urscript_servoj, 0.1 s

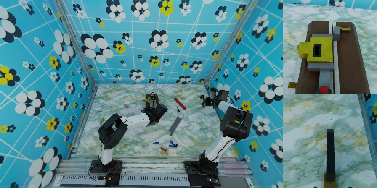R joints -24 112 74 -10 -14 -17, 480 -485 86, 71 -6 -70, -7 -100 2, 32. L joints -53 109 73 -10 -45 -36, 385 -1 136, 86 3 -51, 4 -100 1, 7. Camera -118 69 883, 64 1 -77, 1 -100 -1
servoj([-0.4265, 1.9506, 1.2902, -0.1683, -0.2457, -0.2940]) # right
rq_move(166) # right
servoj([-0.9293, 1.8953, 1.2730, -0.1713, -0.7850, -0.6356]) # left
rq_move(234) # left

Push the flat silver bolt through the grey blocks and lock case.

rq_move(165) # right
servoj([-0.9214, 1.9078, 1.2800, -0.1479, -0.7828, -0.6233]) # left
rq_move(255) # left
